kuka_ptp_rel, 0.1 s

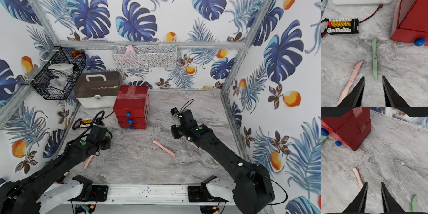R joints 28 70 52 -31 0 1, 298 -146 165, 56 30 -77, 46 -89 0, 29. L joints -21 59 32 -32 -17 -23, 251 259 95, 56 10 -82, 12 -99 -3, 39. Camera -120 -64 872, 63 0 -78, 0 -100 0

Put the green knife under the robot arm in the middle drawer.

R: GRIP(29.6)
L: PTP_REL {A1 1.33, A2 2.46, A3 -0.45, A4 3.42, A5 0.72, A6 1.39}
L: GRIP(40.2)
